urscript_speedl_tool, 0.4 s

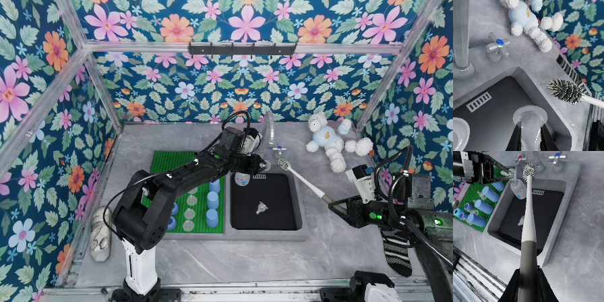R 310 616 315, -53 67 52, 85 37 38, 19. L 133 683 499, 79 53 30, 59 -54 -60, 18. Camera 856, 1 77 63, 100 -1 0

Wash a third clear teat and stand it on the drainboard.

speedl(in_tool([0.000, -0.009, 0.018, 0.14, -0.03, 0.18]), a=5) # right
rq_move(255) # right
speedl(in_tool([-0.001, 0.000, 0.002, 0.00, -0.01, 0.01]), a=5) # left
rq_move(239) # left
